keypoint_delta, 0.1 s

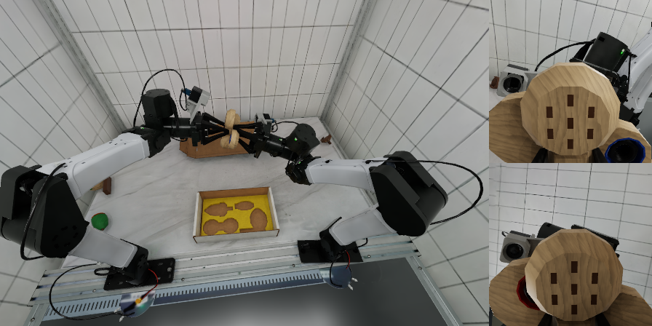R -23 357 437, -94 -27 20, -25 96 11, 28. L -57 348 437, 100 7 4, 5 -19 -98, 28. Camera 675, 0 75 66, 100 0 0

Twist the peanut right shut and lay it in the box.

R500500500497510501503490499 L500500498500499514500501492
